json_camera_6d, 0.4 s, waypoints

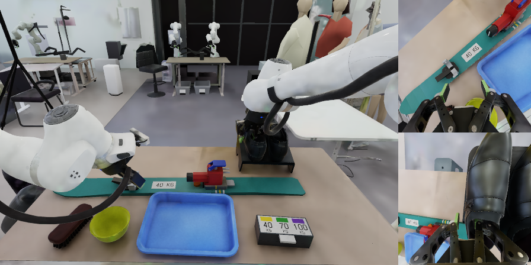R 195 29 909, -18 74 64, 98 7 19, 35. L -220 156 724, 18 57 80, 84 34 -43, 82. Camera 590, 0 -88 -47
{"right": {"position": [0.195, 0.029, 0.909], "rotation": [-0.095, -0.664, 0.742, 0.980, 0.070, 0.188], "gripper": 0.035}, "left": {"position": [-0.220, 0.156, 0.724], "rotation": [0.519, -0.747, 0.416, 0.836, 0.342, -0.429], "gripper": 0.082}}

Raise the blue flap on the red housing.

{"right": {"position": [0.195, -0.005, 0.868], "rotation": [-0.176, -0.666, 0.725, 0.961, 0.043, 0.273], "gripper": 0.023}, "left": {"position": [-0.221, 0.156, 0.724], "rotation": [0.519, -0.747, 0.417, 0.836, 0.342, -0.429], "gripper": 0.082}}
